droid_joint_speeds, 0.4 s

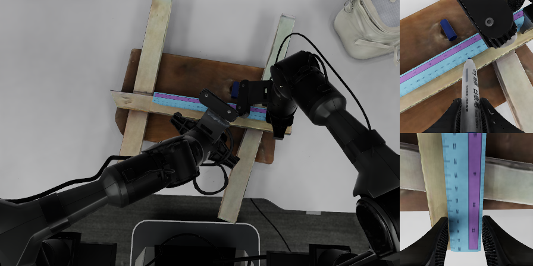R joints 26 109 -77 -5 67 -55, 318 -169 113, -3 -8 -100, 99 -13 -2, 28. L joints -59 99 -71 20 39 -35, 261 -34 172, 41 -30 -86, -58 -81 1, 15. Camera 102 -9 859, 22 1 -98, 4 -100 0

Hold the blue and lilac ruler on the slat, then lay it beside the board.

[-0.11, -0.23, 0.31, 0.06, -0.05, 0.72, 0.82, 0.16, -0.13, -0.12, -0.23, 0.24, 0.45, 1.00]
